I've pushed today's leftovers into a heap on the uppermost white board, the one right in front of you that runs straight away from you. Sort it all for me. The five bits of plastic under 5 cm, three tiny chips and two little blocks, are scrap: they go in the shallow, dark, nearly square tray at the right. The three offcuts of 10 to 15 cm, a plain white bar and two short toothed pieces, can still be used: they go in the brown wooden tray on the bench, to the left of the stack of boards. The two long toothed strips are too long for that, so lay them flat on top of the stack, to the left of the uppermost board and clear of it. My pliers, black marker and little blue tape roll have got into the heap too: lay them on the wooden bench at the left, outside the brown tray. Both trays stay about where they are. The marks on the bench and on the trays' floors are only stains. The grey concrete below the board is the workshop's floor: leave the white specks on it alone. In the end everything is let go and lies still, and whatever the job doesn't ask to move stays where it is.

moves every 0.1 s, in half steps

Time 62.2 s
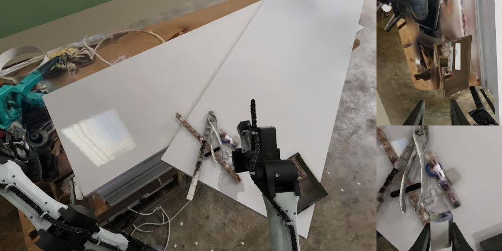C560 R543668319492584553599499517026 L371677301474596512591520537032

R498514501
R501520502494500500500
R503520501494500500500
R503520501494500500500
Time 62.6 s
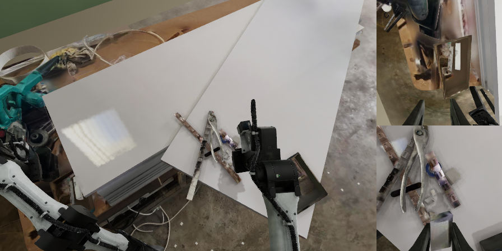C560 R543668319492585553599499517026 L371677301474596512591520537032

R501518502494500500500
R503514503
R503514503
R503514503
R501512504
R503512503
R503512503
R503514503
R501514504
R501512504
R503514503
R530512495
R555510489494502500500
R576510480492504500500
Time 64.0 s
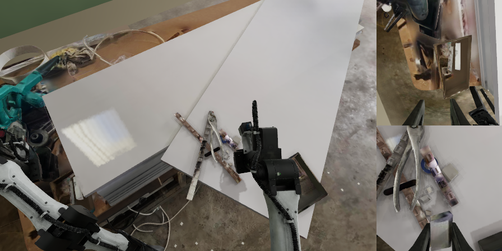C560 R547670319494586550599499515026 L371677301474596512591520537032

R593494475496504501500
R588490466494502502500
R557488467495496504500
R552488465497494503500
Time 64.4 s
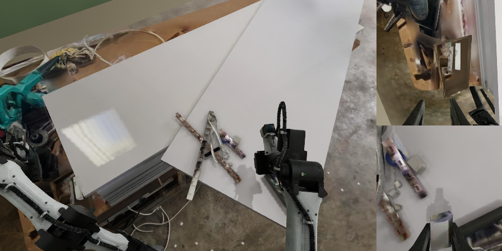C560 R563671317497587549600498509026 L371677301474596512591520537032

R556484464499496503500
R570482461
R556484464
R556490464499498503500
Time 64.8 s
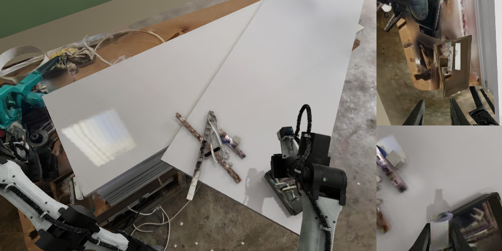C560 R575669314500587550600497506026 L371677301474596512591520537032

R554492464499496503500
R566492463501498502500
R555490468
R556498466497498503500
